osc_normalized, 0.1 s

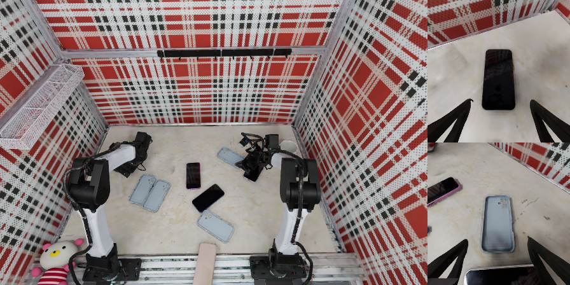R 464 -221 56, 46 61 -64, 80 -60 1, 96. L 435 351 55, 27 61 -75, 92 -39 1, 96. Camera -119 -69 881, 64 -1 -77, -1 -100 0

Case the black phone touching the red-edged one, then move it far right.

[0.002, 0.000, -0.001, 0.000, 0.000, 0.000, -0.99, -0.001, 0.000, 0.003, 0.000, 0.000, 0.000, -1.00]
